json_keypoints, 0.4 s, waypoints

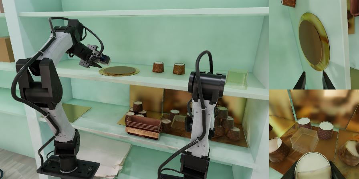R 355 -241 77, 91 23 -36, 23 -97 -2, 51. L 298 199 367, 75 -35 -56, -51 24 -83, 26. Camera -522 -154 553, 92 21 -34, 23 -97 0
{"right": {"points": [246.7, -268.5, 120.0, 347.2, -207.2, 77.6, 363.6, -275.8, 76.1]}, "left": {"points": [208.3, 241.2, 434.6, 286.2, 204.8, 347.7, 309.8, 193.5, 386.0]}}

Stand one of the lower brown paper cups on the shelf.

{"right": {"points": [138.7, -175.1, 181.9, 233.0, -119.8, 121.4, 246.8, -188.1, 120.7]}, "left": {"points": [208.4, 241.2, 434.8, 286.1, 204.9, 347.6, 310.1, 193.4, 386.5]}}
